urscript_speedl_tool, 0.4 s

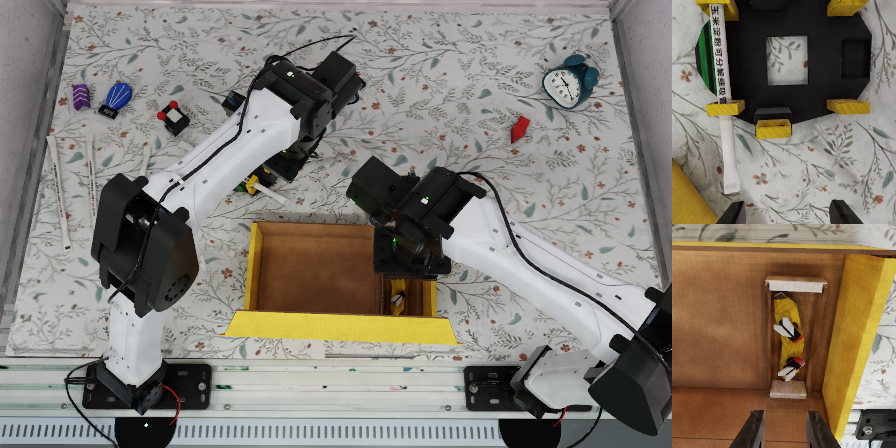R 107 744 176, -1 100 -5, 100 1 -3, 27. L -79 758 366, -22 96 20, 53 -6 84, 44. Camera 867, 1 95 31, 100 -1 0

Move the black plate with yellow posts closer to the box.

speedl(in_tool([0.000, 0.000, 0.000, 0.00, 0.00, 0.00]), a=5) # right
rq_move(179) # right
speedl(in_tool([-0.001, 0.000, 0.003, 0.00, 0.01, 0.00]), a=5) # left
rq_move(130) # left
